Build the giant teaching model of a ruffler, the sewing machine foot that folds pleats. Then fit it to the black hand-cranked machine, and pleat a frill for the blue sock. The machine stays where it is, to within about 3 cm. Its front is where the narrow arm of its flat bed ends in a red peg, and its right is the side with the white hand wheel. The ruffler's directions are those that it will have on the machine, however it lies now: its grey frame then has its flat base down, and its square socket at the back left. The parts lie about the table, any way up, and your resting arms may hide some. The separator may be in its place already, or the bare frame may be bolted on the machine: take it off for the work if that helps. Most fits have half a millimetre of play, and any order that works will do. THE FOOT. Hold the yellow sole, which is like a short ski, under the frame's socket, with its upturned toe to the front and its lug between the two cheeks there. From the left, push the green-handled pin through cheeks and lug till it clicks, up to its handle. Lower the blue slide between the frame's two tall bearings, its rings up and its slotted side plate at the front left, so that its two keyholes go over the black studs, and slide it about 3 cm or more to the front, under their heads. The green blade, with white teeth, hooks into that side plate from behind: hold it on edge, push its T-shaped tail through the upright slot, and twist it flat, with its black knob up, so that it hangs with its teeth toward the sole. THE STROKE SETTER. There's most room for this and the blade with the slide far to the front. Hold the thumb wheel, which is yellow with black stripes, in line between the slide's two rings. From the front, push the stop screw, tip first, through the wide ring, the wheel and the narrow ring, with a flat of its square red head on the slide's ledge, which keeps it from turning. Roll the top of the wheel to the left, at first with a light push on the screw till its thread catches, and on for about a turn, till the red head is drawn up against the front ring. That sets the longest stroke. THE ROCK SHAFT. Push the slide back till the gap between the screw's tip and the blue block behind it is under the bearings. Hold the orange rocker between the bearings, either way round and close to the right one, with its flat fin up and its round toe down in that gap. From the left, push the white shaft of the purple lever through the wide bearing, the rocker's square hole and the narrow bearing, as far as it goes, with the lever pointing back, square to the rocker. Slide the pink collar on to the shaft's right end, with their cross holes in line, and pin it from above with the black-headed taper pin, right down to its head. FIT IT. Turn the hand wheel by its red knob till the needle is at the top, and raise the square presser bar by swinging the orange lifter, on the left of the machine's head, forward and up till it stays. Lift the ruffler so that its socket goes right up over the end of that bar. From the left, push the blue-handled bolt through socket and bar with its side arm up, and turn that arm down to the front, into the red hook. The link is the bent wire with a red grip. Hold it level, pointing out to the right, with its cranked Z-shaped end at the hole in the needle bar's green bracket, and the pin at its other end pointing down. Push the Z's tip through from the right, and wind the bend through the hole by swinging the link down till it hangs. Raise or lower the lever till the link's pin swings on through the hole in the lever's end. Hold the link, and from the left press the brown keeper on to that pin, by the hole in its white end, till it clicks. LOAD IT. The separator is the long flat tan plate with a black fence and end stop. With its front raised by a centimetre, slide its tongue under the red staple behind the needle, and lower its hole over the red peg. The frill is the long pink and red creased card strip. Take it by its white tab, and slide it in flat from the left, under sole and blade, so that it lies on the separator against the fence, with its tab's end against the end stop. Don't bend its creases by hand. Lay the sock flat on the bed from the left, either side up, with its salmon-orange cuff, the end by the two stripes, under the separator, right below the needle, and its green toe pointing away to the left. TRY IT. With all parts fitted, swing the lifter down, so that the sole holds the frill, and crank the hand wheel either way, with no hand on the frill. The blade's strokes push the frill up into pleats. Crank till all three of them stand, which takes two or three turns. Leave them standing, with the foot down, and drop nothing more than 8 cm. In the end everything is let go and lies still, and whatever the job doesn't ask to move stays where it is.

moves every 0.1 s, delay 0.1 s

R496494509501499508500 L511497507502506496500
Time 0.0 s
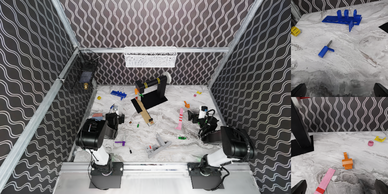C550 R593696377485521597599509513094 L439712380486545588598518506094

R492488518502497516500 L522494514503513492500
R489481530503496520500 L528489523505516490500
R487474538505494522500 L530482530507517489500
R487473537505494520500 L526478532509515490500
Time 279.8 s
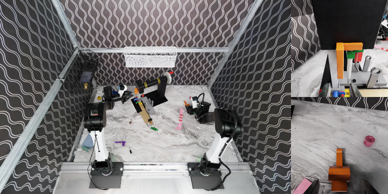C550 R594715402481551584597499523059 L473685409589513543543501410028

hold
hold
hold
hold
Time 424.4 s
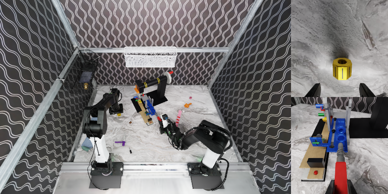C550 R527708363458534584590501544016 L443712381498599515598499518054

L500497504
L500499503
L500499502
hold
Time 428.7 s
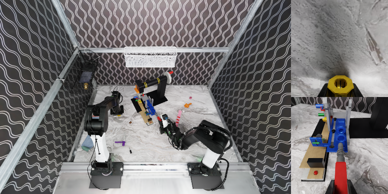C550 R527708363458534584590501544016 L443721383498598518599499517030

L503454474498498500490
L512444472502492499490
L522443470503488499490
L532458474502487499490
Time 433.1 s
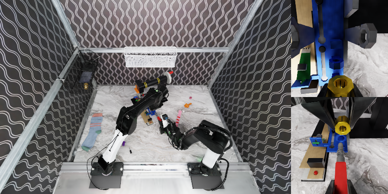C550 R527708363458534584590501544016 L516702385498596527590490542030

L499495500
L500495500
L501495500
L501495501
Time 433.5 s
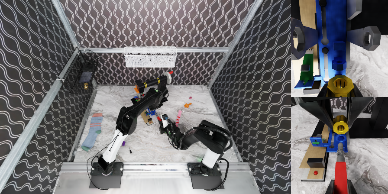C550 R527708363458534584590501544016 L515701385497596527590491543030

L502496501
L502498500
L501499500
hold
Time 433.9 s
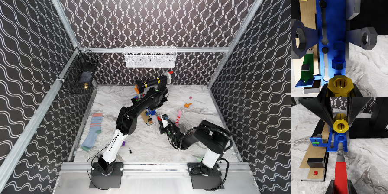C550 R527708363458534584590501544016 L516701385497596528590491543030

R499500502 L499499503
R498500504499501500490 L498500505500499499490
R498499505 L498500506
R497501506498501499490 L497501505
R498503506497502498490 L497504503
R500505504497502498490 L498507501
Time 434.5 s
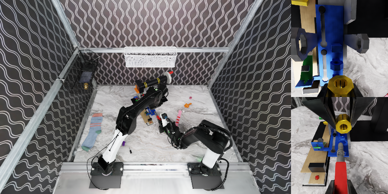C550 R525706364458533585590502544016 L516699387498596529589489543030

R502506502497502498490 L499507500
R504507500497501498490 L499507500
R504506500498501498490 L499507500
R503505500 L499507500
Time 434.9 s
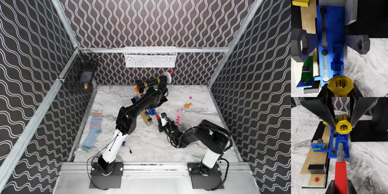C550 R524706365459534585590501543016 L515699387498596529589489543030

R503505500 L500506500
R503504500 L500506499
R502504500 L501506499
R502503500 L501506499
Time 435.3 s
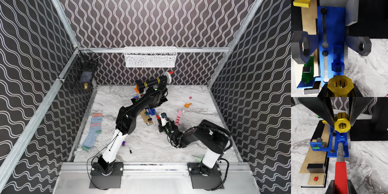C550 R525707365459535584590501543016 L515699387498596529589489544030

R501502500 L500506499
L500505499
L500503500
L500502500
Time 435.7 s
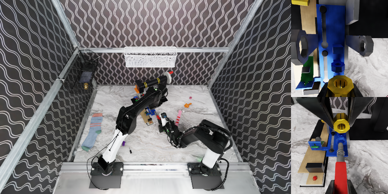C550 R525707365460535584590501543016 L515700387498596528589489543030

hold
hold
hold
hold
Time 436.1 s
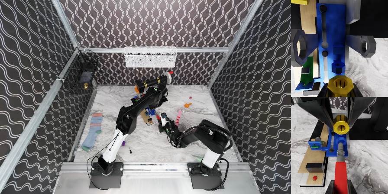C550 R525707365460535584590501543016 L515700387497596528589490543030

L501500499
L502501498
L502502498
L503504498501501500490
L502504499
L502504499
L502500500
L502499499
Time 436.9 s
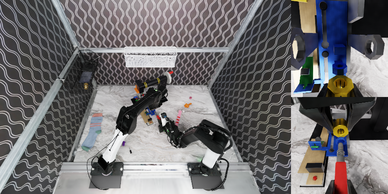C550 R525707365460535584590501543016 L515702387497596527590491543030

L501499500500500499490
L500499501499500498490
L500499501498500497490
L502500500497500497490
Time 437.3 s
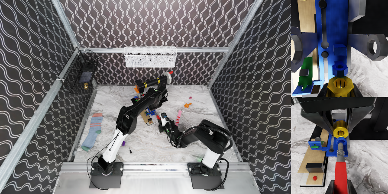C550 R525707365460535584590501543016 L515703386497596527590491543030

L501501500497500497490
L501502500496500497490
L500502500497500498490
hold
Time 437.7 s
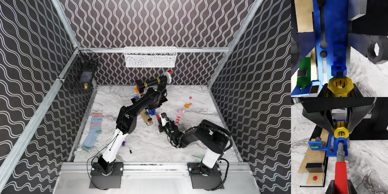C550 R525707365460535584590501543016 L515704387500597524589489544030

hold
L501498499
L501498500
L500498500
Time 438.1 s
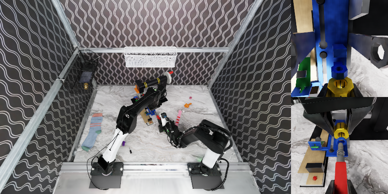C550 R525707365460535584590501543016 L515704387500597523589489544030

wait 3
R500500501 L501503499
R500500502 L502505498
R499500502 L502506499
R498500502500500501490 L501508499500500501490
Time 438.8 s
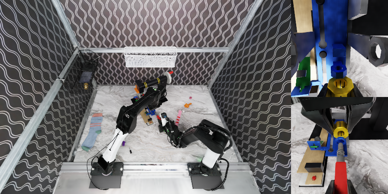C550 R526708365460536585591501542016 L515704387501597523589489544030

R497499503 L501511499
R497498504 L501514499
R497497505501500503490 L501516499
R497497504 L501512499
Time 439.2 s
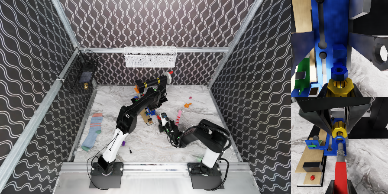C550 R526709366461536585591501542016 L515705387501597522589489544030

R496497503 L502509499
R496497501 L502506499
R496496501 L501506499
R496497501 L501505499
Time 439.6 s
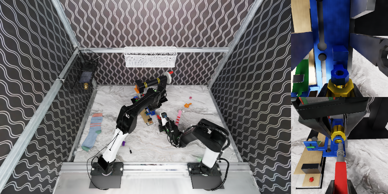C550 R526709366461536585591502541016 L515707387501597522589489544030

R496497501 L501506499
R497497501 L501504499
R498498500 L500503500
R499498500
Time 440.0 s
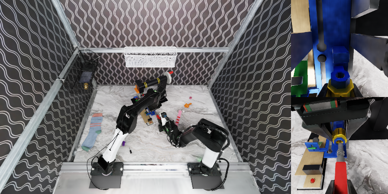C550 R525708367460535585591502542016 L515708387500597522589490544030

R499498500
R499498500
hold
hold
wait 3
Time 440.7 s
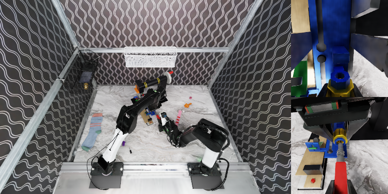C550 R525708367460535585591503542016 L515708387500597522589489544030

hold
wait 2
R500501502 L499501499500500501490
R499501504 L500501498
R498501505 L500501498
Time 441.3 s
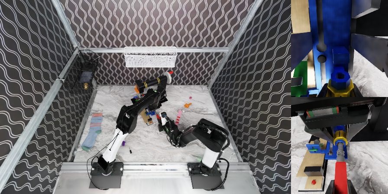C550 R525707367460534585591503542016 L515708387500597522589490544030

R498503506
R498502508 L501500498
R498502508 L502499498
R498502508 L502499498
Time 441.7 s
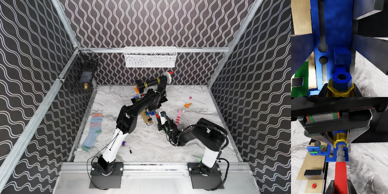C550 R524708368459534585591503542016 L515709387499597523589490544030

R498501508 L502499498
R498501508 L502499498
R498501508 L502499498
R499501506 L502499498
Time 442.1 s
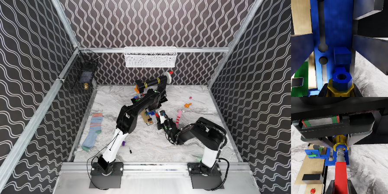C550 R523708370459534585591504542016 L515709387499597523589490544030

R499501504 L501499498
R500501502 L501499498
R500501502 L501499498
R500501502 L501500498
R500501502 L501499498
R500501502 L501499498
L501500498
L502499498
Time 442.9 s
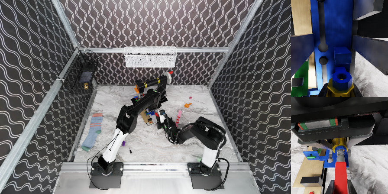C550 R522708371460534585591504542016 L515708387499597523589490544030

L502500498
L502499499
L502499499
L502499499
L502500499
L502499499
L502500499
hold
R500500501 L502499498499501500490
R501499501 L503498497
R499498502 L503498496
R499497502 L503499495
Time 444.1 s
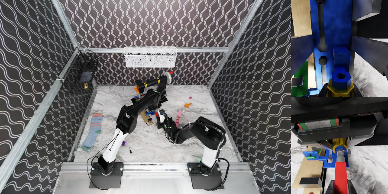C550 R522708372460535585591503542016 L515708387499597524589490544030

R498498500501499501490 L500501498
R497498500 L500502498
R498498501 L501502499
R500498502 L502502499
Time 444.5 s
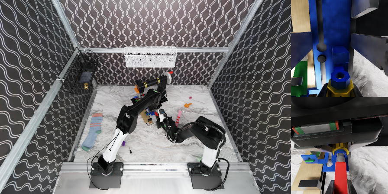C550 R522708373460535584591503542016 L515708387499597523589490544030

R500497501 L502501499
R500497501 L501499499
R498497501 L500500499
R496497500 L498500499
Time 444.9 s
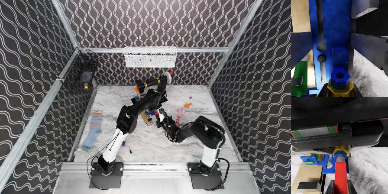C550 R522708374459535584590503543016 L515708387499597523589490544030

R497497501 L500501499
R499497502 L501502499
R500497501 L502502499
R500497500 L503501499
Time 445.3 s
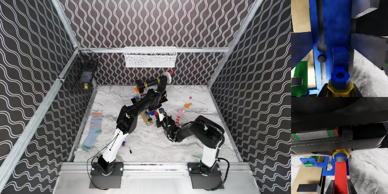C550 R521708375459535584590503543016 L515708387499597523589490544030

R500497500 L501501500
R500497500 L500500500
R500497500
R500497500
R500497500
R500497500
R500498500
R500498500
R500498500
R500498500
R500498500
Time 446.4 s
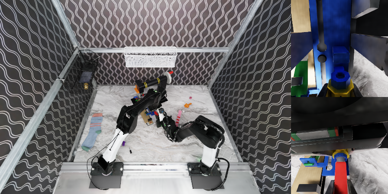C550 R521708375459535584590503543016 L515708387499597523589490544030

R500498500
R500498500
R500498500
hold
R500498501501501500490 L503500503501500497490
R500498501 L506499505502500496490
R500497502 L508499507503500494490
R500498502 L506499505504500493490
R499498502 L506499505504500491490
R499497501 L506498505505501490490
R499497501 L506498504505501489490
R499497501 L506498504505501488490
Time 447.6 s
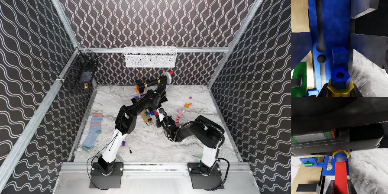C550 R521708375459535584590503543016 L515708387502597526589486544030

R499497501 L506498504505501488490
R500497502 L503499502503501490490
R500497502 L501500500501501493490
R500497502 L499501498500501495490
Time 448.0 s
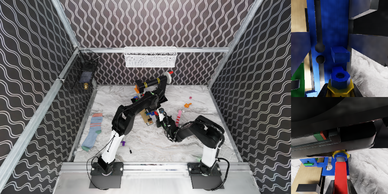C550 R521708375459535584590503543016 L515708387508595529588479543030

R500497502 L499501498499501496490
R501497502 L499501498499501497490
R501497502 L499501498499501497490
R500497502 L499501498499501497490
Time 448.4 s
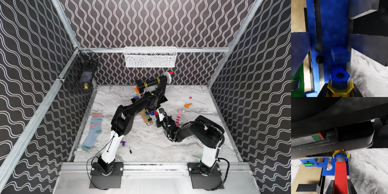C550 R521708375459535584590503543016 L515708387509595530587478543030

R500497502 L499501498499501497490
R500497502 L499501498499501497490
R500498502 L499501498
R500498501 L499501498
R499498501
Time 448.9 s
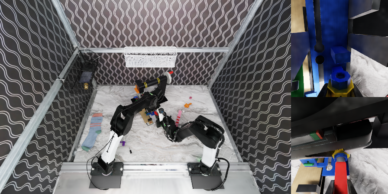C550 R521708375460535585591502542016 L515708387512595530587476543030

R499498501 L499501498
R499498501
R500498501
R500498501
R500498501501500501514 L499501498499500501514
R499498501501500501512 L499501498499500501509
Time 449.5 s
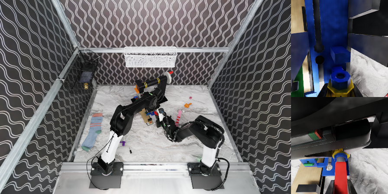C550 R521708375460535585591502542016 L515708387513595530587475543030

R499498501500500501510 L499500499499500501508
R502513494495499497500 L496498506503498502500
R504522490493498495500 L493497510504497502500
R504521490493498495500 L494497510504497502500
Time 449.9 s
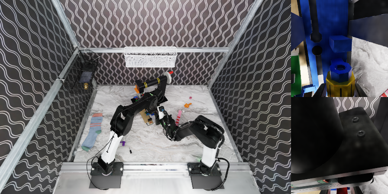C550 R520701377460527588591505540027 L517709384515596525588475541038

R504521491493498495500 L495497509504497502500
R503519492494498496500 L495497509504498502500
R502514494495498497500 L496497508504498502500
R501509496497499498500 L497497507503498501500
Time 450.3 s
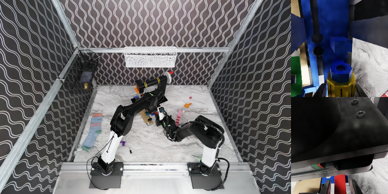C550 R521705376460531586591503541027 L517709384514596526588476542038

R500505498 L499497505
R500502499 L500498504
L500498503
L501498502
